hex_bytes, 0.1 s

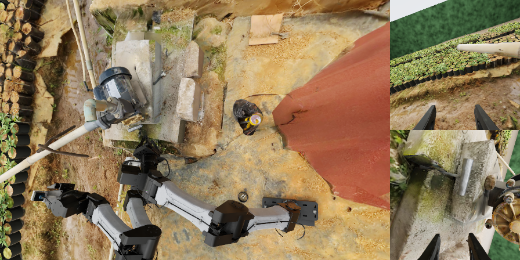R -422 723 -34, -37 61 70, -27 -79 55, 36. L -822 620 -255, -100 0 2, 2 30 95, 49. Camera 883, -30 95 1, 95 30 0

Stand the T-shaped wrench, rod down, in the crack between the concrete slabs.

81480E7FE7EC8058089DF800800800800800800775
